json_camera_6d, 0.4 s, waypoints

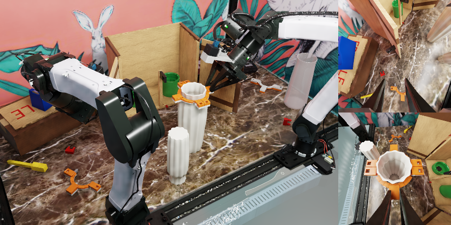R 127 -77 1036, -66 73 17, -43 -56 71, 19. L -218 -3 962, 23 24 94, 84 44 -32, 41. Camera 797, 0 -78 -62
{"right": {"position": [0.127, -0.077, 1.036], "rotation": [-0.616, -0.394, -0.682, -0.432, -0.555, 0.710], "gripper": 0.019}, "left": {"position": [-0.218, -0.003, 0.962], "rotation": [0.489, -0.866, 0.106, 0.842, 0.437, -0.317], "gripper": 0.041}}

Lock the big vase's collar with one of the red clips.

{"right": {"position": [0.130, -0.078, 1.038], "rotation": [-0.631, -0.384, -0.674, -0.420, -0.562, 0.713], "gripper": 0.008}, "left": {"position": [-0.311, 0.079, 1.027], "rotation": [0.194, -0.923, 0.332, 0.976, 0.150, -0.155], "gripper": 0.042}}
